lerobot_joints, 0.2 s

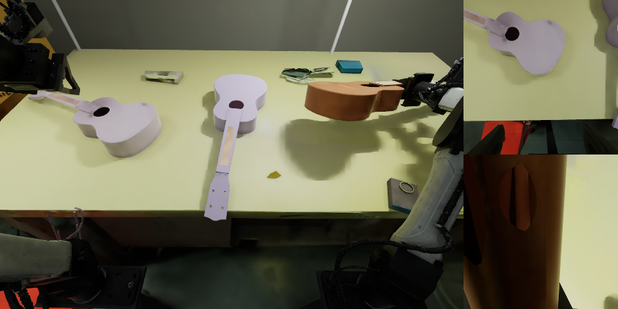R joints -34 144 117 1 -45 76, 610 -563 126, 92 23 -31, -32 2 -95, 20. L joints 13 77 99 -83 6 12, 278 348 311, 50 1 -87, 1 -100 0, 80. Camera -85 -3 553, 65 1 -76, 2 -100 0
{"right_j1.pos": -33.7, "right_j2.pos": 144.3, "right_j3.pos": 117.0, "right_j4.pos": 1.4, "right_j5.pos": -44.9, "right_j6.pos": 76.5, "right_grip.pos": 21, "left_j1.pos": 13.3, "left_j2.pos": 76.8, "left_j3.pos": 98.9, "left_j4.pos": -82.9, "left_j5.pos": 6.2, "left_j6.pos": 11.5, "left_grip.pos": 85}

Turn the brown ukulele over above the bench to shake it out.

{"right_j1.pos": -33.6, "right_j2.pos": 147.5, "right_j3.pos": 112.8, "right_j4.pos": 13.1, "right_j5.pos": -52.1, "right_j6.pos": 81.5, "right_grip.pos": 0, "left_j1.pos": 13.3, "left_j2.pos": 76.8, "left_j3.pos": 98.9, "left_j4.pos": -82.9, "left_j5.pos": 6.2, "left_j6.pos": 11.5, "left_grip.pos": 85}
